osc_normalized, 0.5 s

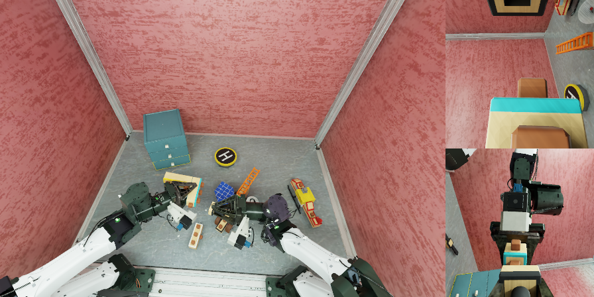R 176 -15 284, -4 99 9, 6 -9 99, 30. L 247 69 279, 58 -80 -16, -11 12 -99, 31. Camera -78 -48 896, 63 3 -77, 6 -100 1

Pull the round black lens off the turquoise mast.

[0.004, 0.000, -0.005, -0.004, 0.012, -0.003, 1.00, -0.002, -0.006, -0.002, -0.005, -0.011, -0.001, 1.00]
